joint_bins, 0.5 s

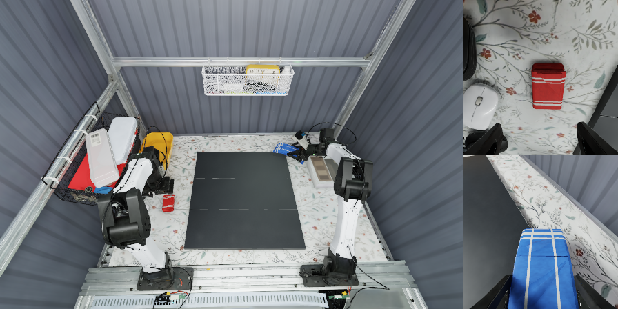R joints -10 137 106 -27 -51 -54, 564 -267 79, 46 71 -53, 86 -52 4, 61. L joints 10 99 75 -65 -4 3, 307 363 94, 0 4 -100, 12 -99 -4, 78. Camera -113 67 887, 63 -2 -78, -2 -100 1

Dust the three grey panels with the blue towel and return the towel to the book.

132 151 170 86 121 101 156 128 128 128 128 128 128 224
